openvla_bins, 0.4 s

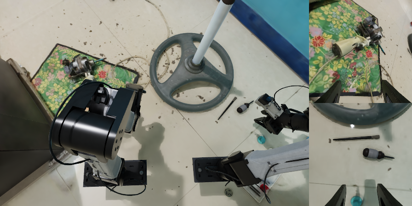R 434 56 754, -30 -5 95, 71 -67 19, 48. L -183 -24 735, -60 -37 71, 25 -93 -27, 65. Camera 859, 2 -26 -96

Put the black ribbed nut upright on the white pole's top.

142 147 135 112 143 124 132 100 151 140 102 105 111 182
